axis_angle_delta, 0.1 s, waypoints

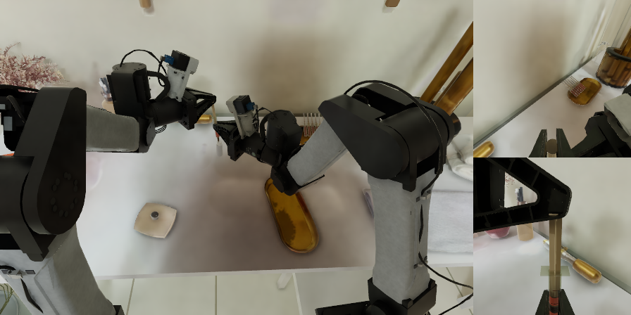R 444 24 108, 69 72 -6, 72 -69 0, 9. L 456 40 184, 50 -85 -16, -84 -52 15, 10. Camera -45 57 558, 64 -11 -76, -13 -99 4

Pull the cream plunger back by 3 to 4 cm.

right position: 0.1 -0.1 0.0; rotation: -0.42 0.01 -0.91 0.5; gripper: 0.0
left position: 0.1 0.2 1.4; rotation: -0.85 -0.22 -0.48 1.0; gripper: 0.0
